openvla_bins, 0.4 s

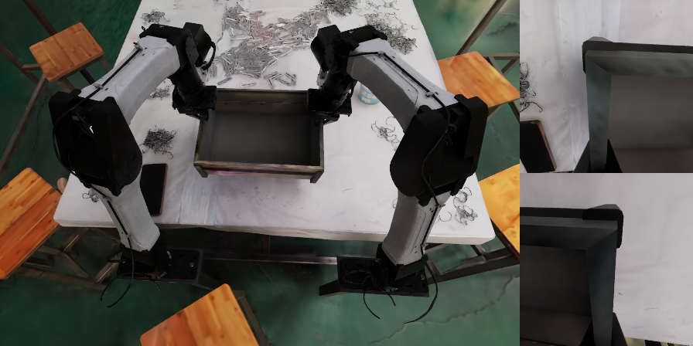R 158 -135 707, -7 39 92, 100 8 4, 11. L -152 -154 728, 6 37 93, 100 4 -8, 11. Camera 728, -3 -45 -89

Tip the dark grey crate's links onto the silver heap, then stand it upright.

129 147 150 118 128 127 0 129 147 150 117 128 128 0
